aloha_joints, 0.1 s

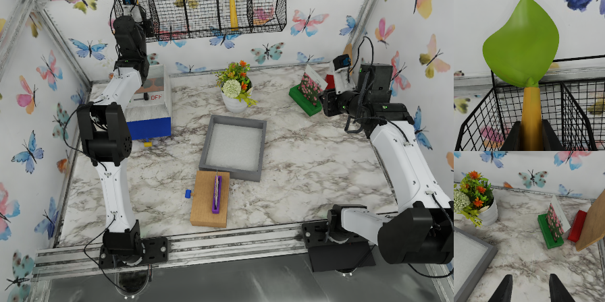R joints -6 63 58 -33 -12 -10, 334 -303 267, 80 15 -58, 18 -98 0, 39. L joints -8 131 115 24 -11 7, 672 246 367, 99 5 16, 7 -99 -10, 22. Camera -170 22 860, 51 -3 -86, -9 -100 -3
[-0.137, 2.279, 2.003, 0.425, -0.183, 0.120, 0.24, -0.101, 1.096, 1.019, -0.578, -0.217, -0.174, 0.41]

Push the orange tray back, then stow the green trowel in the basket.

[-0.138, 2.265, 1.975, 0.466, -0.179, 0.104, 0.00, -0.101, 1.096, 1.019, -0.578, -0.217, -0.174, 0.42]
